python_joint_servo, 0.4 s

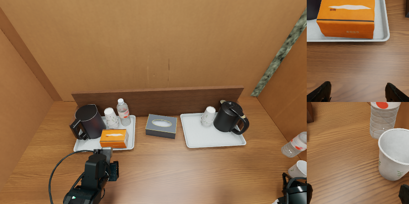R joints -88 100 47 -6 -57 -50, 145 -592 98, 84 -27 -47, -34 -94 -8, 87. L joints -10 33 28 -41 -8 -7, 216 233 153, 71 1 -70, 1 -100 0, 54. Camera -43 31 820, 69 0 -73, -2 -100 -2
right.servo_j([-1.543, 1.747, 0.816, -0.109, -0.988, -0.869])
right.gripper.move(0.087)
left.servo_j([-0.178, 0.575, 0.489, -0.707, -0.135, -0.129])
left.gripper.move(0.054)

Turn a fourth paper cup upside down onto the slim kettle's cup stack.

right.servo_j([-1.678, 2.035, 1.105, -0.305, -1.172, -1.190])
right.gripper.move(0.088)
